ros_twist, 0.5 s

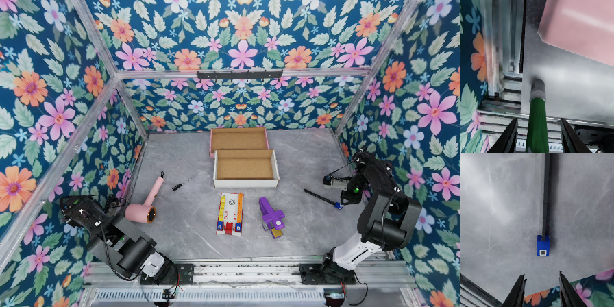R 272 -434 86, -3 -1 -100, 88 -48 -2, 37. L 126 508 92, 0 0 -100, 16 -99 0, 44. Camera -107 50 910, 61 1 -79, 0 -100 -2

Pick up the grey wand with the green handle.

right_twist: {linear: {x: 0.000, y: 0.000, z: -0.031}, angular: {x: -0.01, y: -0.01, z: -0.01}}
right_gripper: {position: 0.038}
left_twist: {linear: {x: 0.000, y: 0.000, z: 0.000}, angular: {x: 0.00, y: 0.00, z: 0.00}}
left_gripper: {position: 0.045}
